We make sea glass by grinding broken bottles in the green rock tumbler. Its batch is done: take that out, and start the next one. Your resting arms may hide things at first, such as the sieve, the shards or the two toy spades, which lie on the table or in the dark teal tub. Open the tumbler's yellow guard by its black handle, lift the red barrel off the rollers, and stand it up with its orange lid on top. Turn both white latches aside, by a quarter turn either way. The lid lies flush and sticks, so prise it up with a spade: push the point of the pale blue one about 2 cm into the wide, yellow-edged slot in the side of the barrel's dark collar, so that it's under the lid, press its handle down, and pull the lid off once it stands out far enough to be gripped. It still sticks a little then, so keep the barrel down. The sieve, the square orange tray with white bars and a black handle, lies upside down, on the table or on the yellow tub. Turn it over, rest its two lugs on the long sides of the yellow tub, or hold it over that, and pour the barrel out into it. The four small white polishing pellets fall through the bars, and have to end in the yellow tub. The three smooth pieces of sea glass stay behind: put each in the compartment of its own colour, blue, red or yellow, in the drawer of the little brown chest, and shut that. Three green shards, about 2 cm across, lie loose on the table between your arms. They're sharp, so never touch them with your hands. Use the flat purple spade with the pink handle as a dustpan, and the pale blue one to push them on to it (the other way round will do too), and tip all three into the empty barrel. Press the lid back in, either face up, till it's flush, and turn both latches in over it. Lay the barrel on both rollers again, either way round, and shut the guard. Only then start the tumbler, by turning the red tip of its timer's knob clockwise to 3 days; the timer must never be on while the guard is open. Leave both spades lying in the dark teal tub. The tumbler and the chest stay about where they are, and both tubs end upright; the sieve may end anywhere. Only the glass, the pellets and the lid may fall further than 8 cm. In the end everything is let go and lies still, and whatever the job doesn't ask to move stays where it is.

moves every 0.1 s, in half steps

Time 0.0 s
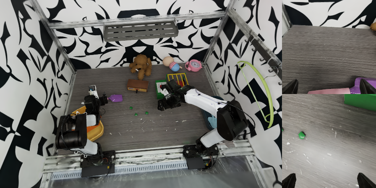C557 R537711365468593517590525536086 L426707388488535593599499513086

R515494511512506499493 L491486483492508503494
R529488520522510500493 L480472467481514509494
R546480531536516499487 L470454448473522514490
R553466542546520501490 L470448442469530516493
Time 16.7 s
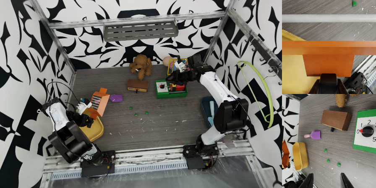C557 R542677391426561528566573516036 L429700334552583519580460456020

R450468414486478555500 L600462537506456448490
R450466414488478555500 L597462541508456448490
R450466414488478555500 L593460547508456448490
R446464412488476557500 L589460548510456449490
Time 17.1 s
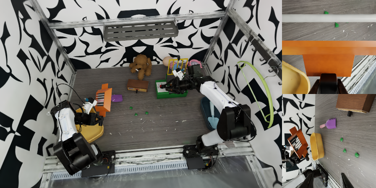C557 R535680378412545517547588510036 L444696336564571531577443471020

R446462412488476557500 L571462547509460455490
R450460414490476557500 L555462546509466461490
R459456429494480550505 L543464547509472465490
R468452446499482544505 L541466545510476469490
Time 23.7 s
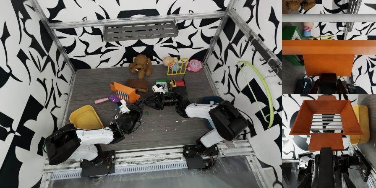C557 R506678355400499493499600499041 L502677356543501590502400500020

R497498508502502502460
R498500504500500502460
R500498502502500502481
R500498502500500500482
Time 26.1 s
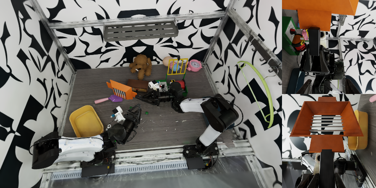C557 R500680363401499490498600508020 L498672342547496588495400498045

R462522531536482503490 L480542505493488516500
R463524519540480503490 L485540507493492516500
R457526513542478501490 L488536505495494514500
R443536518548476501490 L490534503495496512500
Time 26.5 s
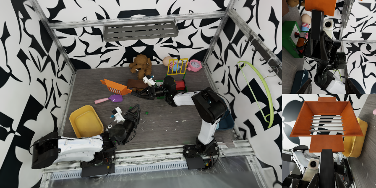C557 R493681369402500482494595530020 L497675342545499589499400499045

R437548514546476497490 L490526503495496508500
R436554499546474497490 L494518502498498506500
R436556495546472495490 L496506502
R436558493546472495490
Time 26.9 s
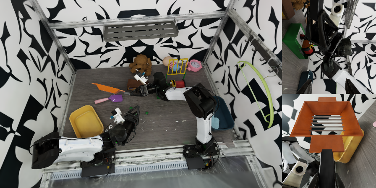C557 R482684373404505472489584554020 L496678342544502590503400500045

R439562490544472495490
R441566484542472495490
R441568480543472493490
R441568480541472493490
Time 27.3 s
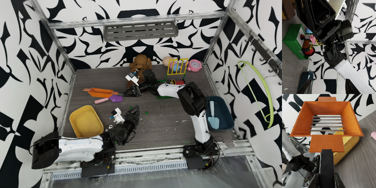C557 R472687374408513464481566572020 L496678342544502590503400500045

R443568480541472493490
R443572478541474493490
R446576476541474491490
R446576468541474489490
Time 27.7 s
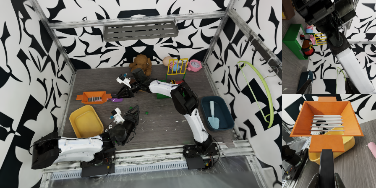C557 R460692373412522458471544585020 L496677342544502590503400500045

R446574464541474489490
R449574456539474489490
R451574452539474489490
R456574445535476488490
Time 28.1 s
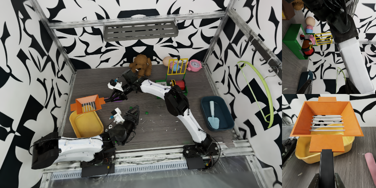C557 R450696369416533456461520590020 L496677342544501590503400500045

R464570443529480488490
R474564444521482487490
R483554457513486487490
R488548465509488489490
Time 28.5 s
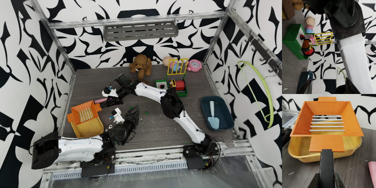C557 R444700363420541456454506589020 L496677342544501590503400500045

R492544467505490488490
R494544466501492490490
R493542463499492490490
R493540463499492490490
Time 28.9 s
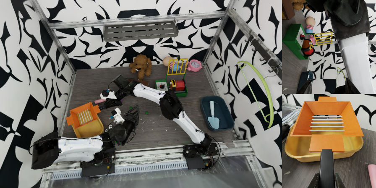C557 R442702361421545458453500588020 L496677342544501590503400500045

R494540466499492490490
R494540468499492490490
R496538470497492490490
R498536472495492490490
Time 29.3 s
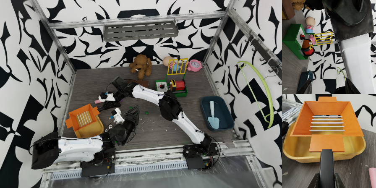C557 R440703359422547459451496587020 L496677342544501590503400500045

R502534476491494489490
R506534476489494489490
R506534478489494489490
R506534478489494489490
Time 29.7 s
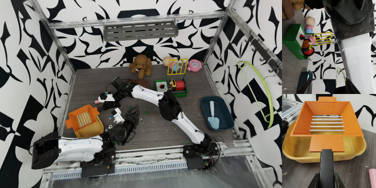C557 R440703359422547458451495587020 L496677342544501590502400500045

R506534478489496491490
R508530478489496491490
R505520480490496493490
R505512486492496495490
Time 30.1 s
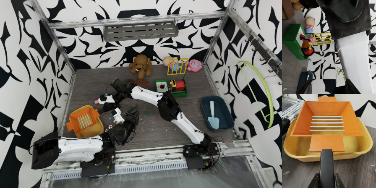C557 R440706357424549456450499586020 L496677342544501590502400500045

R505508490494498498490
R502502496
R500496498
R500492500
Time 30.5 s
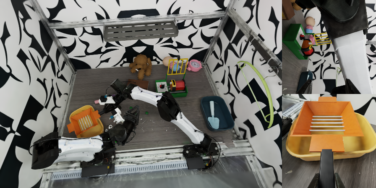C557 R440708356426549455449502586020 L496677342544501590502400500045

R500494500
R500494502
R500492502
R498488504
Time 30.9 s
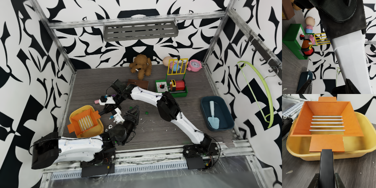C557 R441708356426549454449502586020 L496677342544501590502400500045

R498490504
R500490502
R500490502
R493510508500496502490
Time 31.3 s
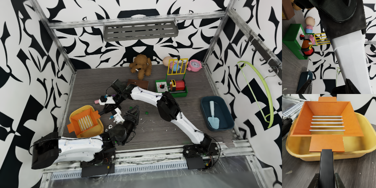C557 R440708356425549454449502586020 L496677342544501590502400500045

R489532513500494502490
R487548513500494502490
R497570510498494496490
R504572506498496494490
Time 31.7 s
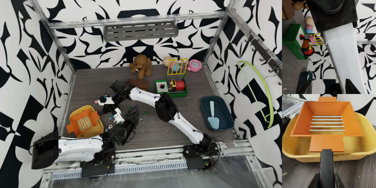C557 R438712357426547452447502585020 L496677342544501590502400500045

R504556506
R504540506
R501538508
R504538506
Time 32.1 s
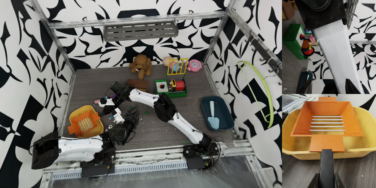C557 R438715357426547452446501584020 L496677342544501590502400500045

R504536506
R506536504
R508536505
R508538505498498496524
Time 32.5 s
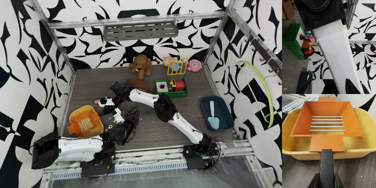C557 R438715357426547452446501584021 L496677342544501590502400500045

R508536505498498496524
R506532502498500496520
R504524504
R504514506
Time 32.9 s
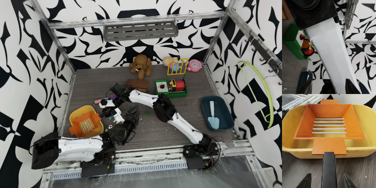C557 R438718356427547451445501583042 L496677342544501590502400500045

R504512504
R527498518
R548484531
R556468536
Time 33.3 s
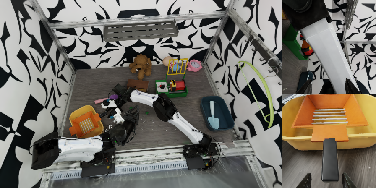C557 R442724359428549451446505584042 L496677342544501590502400500045

R565438539508504495500
R570416529515506493500
R577408523519506491500
R559422518517506493500
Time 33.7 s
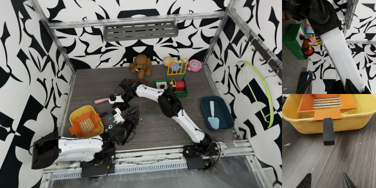C557 R454719365429554455450506586042 L496677342544501590502400500045

R561442518519508487506
R571462519518510479506
R589468524520512473500
R572460525518512479500
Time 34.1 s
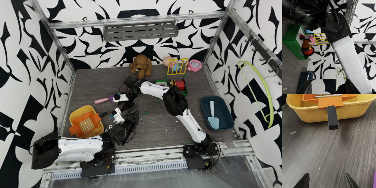C557 R464717368433563461453505588048 L496677342544501590502400500045

R574454527519512481500
R579454524522512479500
R590458524522512473500
R573460519520510479500
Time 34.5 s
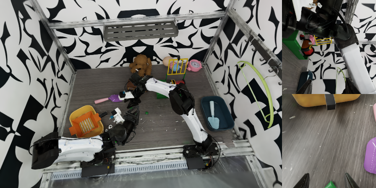C557 R475715372437572470459502591048 L496677342544501590502400500045

R575460523520512479507
R583464520518512475507
R595464523520514471500
R577462519518512477500
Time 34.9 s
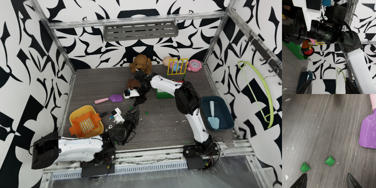C557 R486714376444580479465500594054 L496677342544501590502400500045

R581462520518512477500
R585464520518512475500
R599466521520512471500
R583464518518510477500
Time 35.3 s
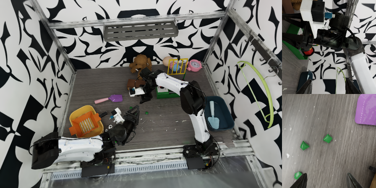C557 R497713381452587487470497595054 L496677342544501590502400500045

R583462518518512477507
R587464516518512475507
R597466517518514471500
R583466516516512475500
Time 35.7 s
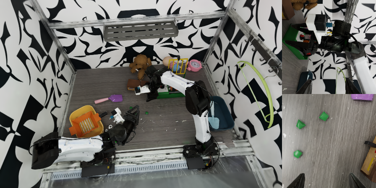C557 R508711385461592496475494597061 L496677342544501590502400500045

R585464518518512475500
R589466516518510473500
R601464517518512469500
R585464514518510475500
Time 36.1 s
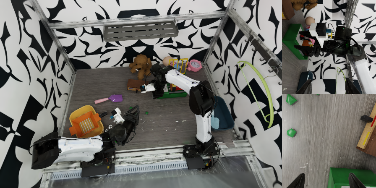C557 R519710389472596504480490597061 L496677342544501590502400500045

R585464514518512475507
R591466512518512473507
R601464517518514469500
R585464514516512475500
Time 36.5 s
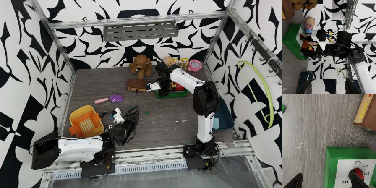C557 R531709393483598512485485598067 L496677342544501590502400500045

R585462514518512473500
R589464512518510471500
R601462515518512469500
R585462514516512475500
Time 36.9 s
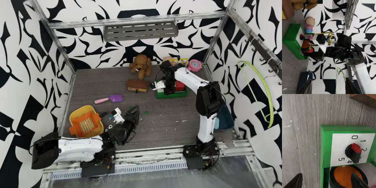C557 R543707397495598519488481597067 L496677342544501590502400500045

R587462514518512473507
R587462512518512471507
R591460514518512471500
R583458518520510475500
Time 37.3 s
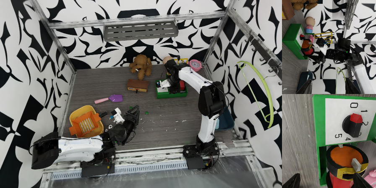C557 R554707400506597524491477597074 L496677342544501590502400500045

R573460515518510477500
R560462508518506479500
R552462508515506483500
R546462505513506485500
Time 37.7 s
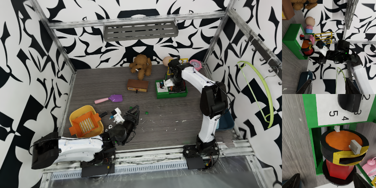C557 R561706402514595527493474596074 L496677342544501590502400500045

R540460505513506487500
R536462503513504487500
R532462502513504489500
R534464500513504489500
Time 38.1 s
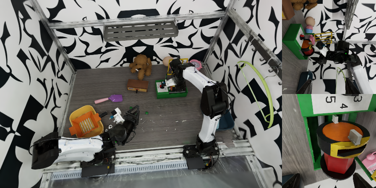C557 R565706403518594529493472596074 L496677342544501590502400500045

R534462500513506489500
R530464498511504491500
R522464498511504493500
R516466495509502493500
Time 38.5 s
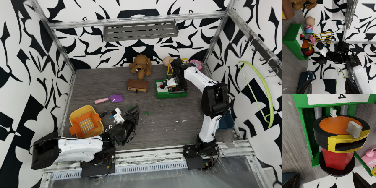C557 R567705404521593530493471595074 L496677342544501590502400500045

R514466495509502493500
R515466493508502495500
R513466493508502495500
R510470495506502496500
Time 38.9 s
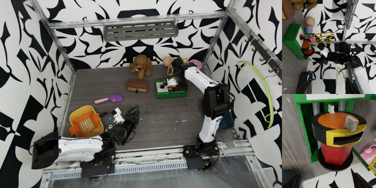C557 R568702404522592533493468595074 L496677342544501590502400500045

R508482497
R504496498
hold
hold
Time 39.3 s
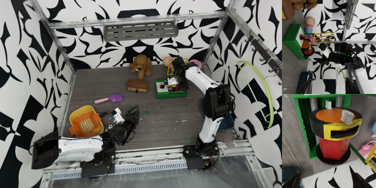C557 R569701404523591534493467594074 L496677342544501590502400500045

hold
hold
hold
hold
R499520520494500500500
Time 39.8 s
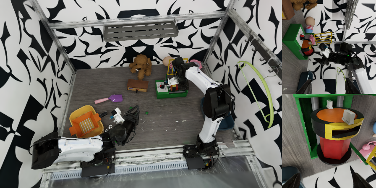C557 R569701403523591533493467594074 L496677342544501590502400500045

R499540538488500499500
R501560548484498499500
R503574542480498499500
R500560526484496499500
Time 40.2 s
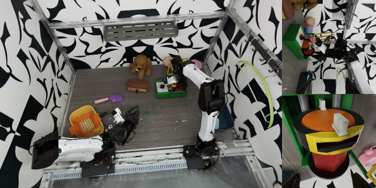C557 R570708411525593528494473596074 L496677342544501590502400500045

R497548520490496501500
R495540514494496502500
R495540516496498502500
R495534514
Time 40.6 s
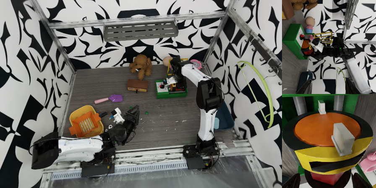C557 R570712412526593525493476597074 L496677342544501590502400500045

R495534514
R495530512
R495534512
R495538512
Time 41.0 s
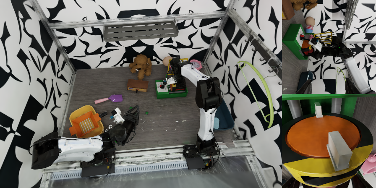C557 R570714414525593526493475597074 L496677342544501590502400500045

R497542510
R498540506494498502500
R498534504494498502500
R498528500494498502500
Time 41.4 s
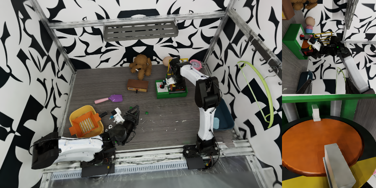C557 R570716415526593526493475597074 L496677342544501590502400500045

R496524500
R496522500
R496522500
R498520500
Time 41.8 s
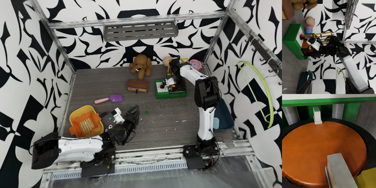C557 R569718414525594525492477597074 L496677342544501590502400500045

R498514500
R500506500
R500502500500500500460
R500502498500500500460
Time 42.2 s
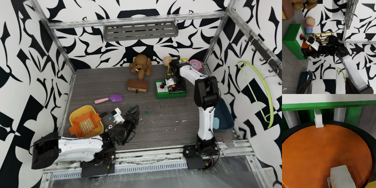C557 R569719415524594524492477597066 L496677342544501590502400500045

R500502498500500500460
R500502500500500500460
R500502498500500500460
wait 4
R502502496
R502502496
hold
